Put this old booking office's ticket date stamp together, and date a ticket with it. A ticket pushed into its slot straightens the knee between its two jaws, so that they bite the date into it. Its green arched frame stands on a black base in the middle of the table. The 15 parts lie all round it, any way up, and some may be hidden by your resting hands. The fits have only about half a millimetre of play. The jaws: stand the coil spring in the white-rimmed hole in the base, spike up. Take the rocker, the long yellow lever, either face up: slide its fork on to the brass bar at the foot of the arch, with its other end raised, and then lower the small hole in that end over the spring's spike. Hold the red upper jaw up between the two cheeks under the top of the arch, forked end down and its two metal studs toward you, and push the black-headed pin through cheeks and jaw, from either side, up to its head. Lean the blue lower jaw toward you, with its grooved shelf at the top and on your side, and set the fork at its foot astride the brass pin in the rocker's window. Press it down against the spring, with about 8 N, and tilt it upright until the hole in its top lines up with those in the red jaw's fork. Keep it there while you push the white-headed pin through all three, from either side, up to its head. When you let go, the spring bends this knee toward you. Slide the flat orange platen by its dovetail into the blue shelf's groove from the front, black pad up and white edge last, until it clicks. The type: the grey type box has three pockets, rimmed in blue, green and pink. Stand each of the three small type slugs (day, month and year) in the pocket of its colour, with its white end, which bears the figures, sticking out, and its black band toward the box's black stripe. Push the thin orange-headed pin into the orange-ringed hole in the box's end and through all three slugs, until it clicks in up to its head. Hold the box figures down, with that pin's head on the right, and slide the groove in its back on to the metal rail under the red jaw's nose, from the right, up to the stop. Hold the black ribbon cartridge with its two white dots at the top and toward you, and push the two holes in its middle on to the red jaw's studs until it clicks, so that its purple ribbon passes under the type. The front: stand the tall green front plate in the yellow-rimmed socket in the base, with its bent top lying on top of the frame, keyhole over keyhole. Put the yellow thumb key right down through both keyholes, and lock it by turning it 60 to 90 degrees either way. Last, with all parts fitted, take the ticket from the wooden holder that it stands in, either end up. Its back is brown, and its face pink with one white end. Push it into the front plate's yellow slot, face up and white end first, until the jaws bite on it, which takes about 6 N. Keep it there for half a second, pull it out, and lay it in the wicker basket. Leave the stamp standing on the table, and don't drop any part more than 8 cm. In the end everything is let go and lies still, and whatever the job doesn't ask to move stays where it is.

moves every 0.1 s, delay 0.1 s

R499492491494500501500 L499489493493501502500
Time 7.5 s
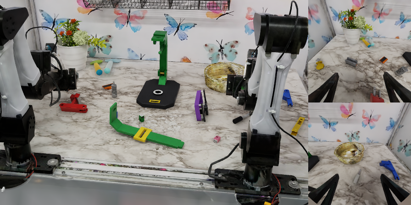C528 R575627522514524596599500486093 L420628537510528596599495491093

R498484483488500502500 L498478485485502504500
R498476476484500503500 L498466480480503505500
R498480474479500504500 L498471477474504507500
R497496472472500505500 L497496470464504508500
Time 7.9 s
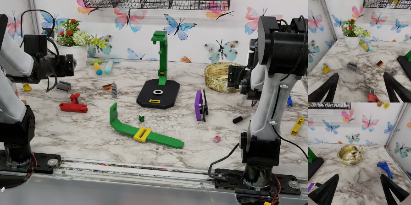C528 R574615518513526596599500486093 L420612535511529595599496490093

R496507467468501505500 L497511463458505509500
R496513469471501505500 L498518468466504507500
R497513473476501504500 L498517474477503504500
R499512479481501503500 L499519481486502502500
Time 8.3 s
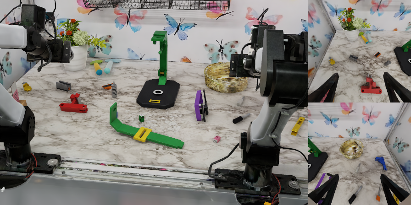C528 R573610511512545588599500486093 L420608530511554583599499488093

R499506484486501503500 L499511488492501501500
R499498488491501502500 L499501494497501501500
R500491490494501502500 L500497497
R500488491495501501500 L500495499
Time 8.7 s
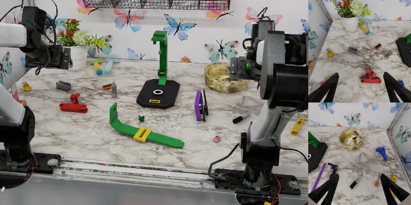C528 R573614506511559580599500487093 L419613525511563577599499487093

R501489494497501501500 L500493501
R501491496 L500493503
R501494498 L500494503
R501493500 L500496502
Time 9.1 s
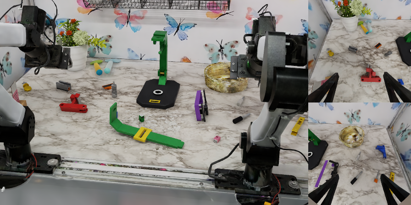C528 R572613504510562578599500487093 L419612525511563577599500486093

R502491501 L500498501
R502490502 L500498501
R502490502 L500498501
R502493502 L500498501
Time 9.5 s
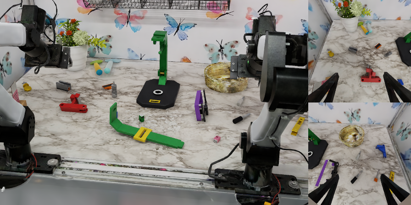C528 R572612504510562578599500487093 L419612525511563577599500486093

R501497500
hold
hold
hold
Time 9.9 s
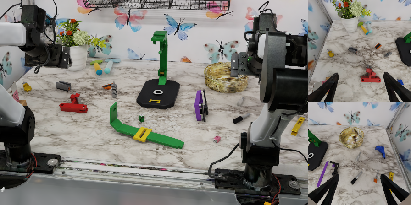C528 R573611504511561578599501486093 L419611525511563577599500486093

hold
R492497495494496501500 L505493494496504502500
R484493490488492501500 L511487487492508503500
R479490485483488501500 L515486480487512505500
R475495480480485500500 L517495472482514506500
R472504474476483499500 L518507466476516507500
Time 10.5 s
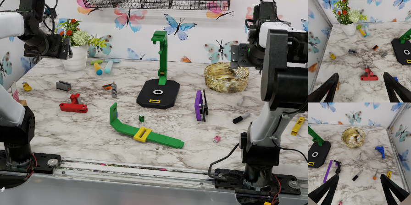C528 R571604503508566575599500489093 L421602525514564576598502481093

R471508470474482499500 L518513463473516508500
R478511476480486500500 L512517469478512507500
R481510476481487500500 L511516469479511506500
R482510477482487500500 L509515470480511506500
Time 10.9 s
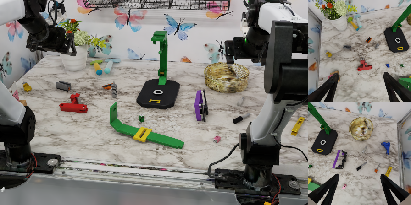C528 R565602498500578563600499501093 L426600519519575563595504468093

R480505480483487500500 L511510473481511505500
R484505485487489500500 L509509478485508504500
R486506485488490500500 L507511478486507504500
R488506486489491500500 L506511479487506504500
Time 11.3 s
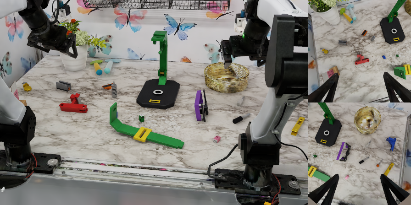C528 R561601494496585553600499509093 L428599514520583553592503460093

R487504487490491500500 L506509481487507504500
R486503488490491500500 L506508482488507503500
R487503488490491501500 L506508482488506503500
R487504488490491501500 L507508481488506503500
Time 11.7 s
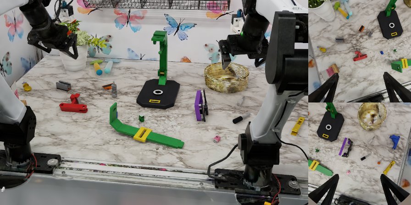C528 R559600492494588547599499514093 L429598512521586546589503455093

R490505489492492501500 L506509483489505503500
R491506491494493501500 L503509486491504502500
R492506493495494501500 L502511488492503502500
R493505495496495501500 L502510489493502501500
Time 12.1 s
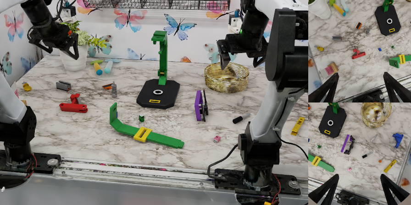C528 R558600490493590542599500517093 L430598509521588542588502452093

R493505496496495501500 L502509491494502501500
R493505497497495501500 L502509492494502501500
R494504497497496501500 L502508493495501501500
R496503498498498500500 L501506495496501501500
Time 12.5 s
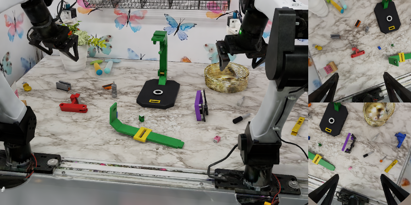C528 R557601489491591540598501520093 L431599508521590539587501451093

R498502498 L500503496
L499502498
hold
hold
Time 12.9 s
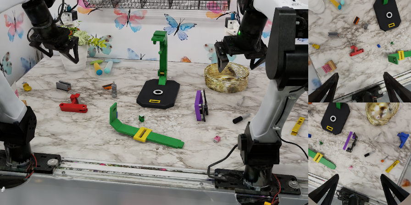C528 R556602489490592539598501521093 L431600507520591536587500451093

hold
L504502502503496500500
L507504504506493500500
L513510510510487499500
L514513517514481499500
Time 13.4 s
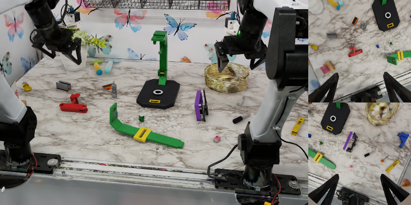C528 R556602489490592539598501521093 L434602506521591537587500451093

L517517526517476498486
L520518533519473498486
L511509530516477497492
L512509533517477497488
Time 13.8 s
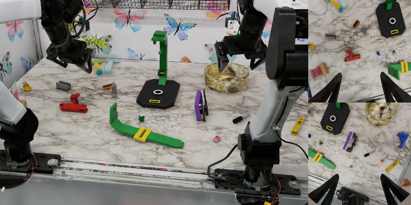C528 R556602489491592539598501521093 L441610508514587547592505462080

L513512533518477496489
L514515528515480497494
L515518528515479497488
L516516532517478496488
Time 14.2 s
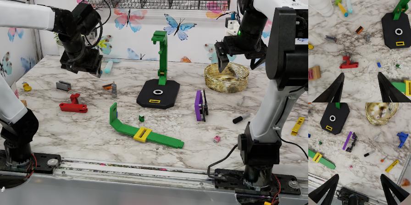C528 R556602489491592539598501521093 L447616514507582557597508477066

L515515529517480497494
L515518529517479497490
L515517530518478496490
L513515528517480496494
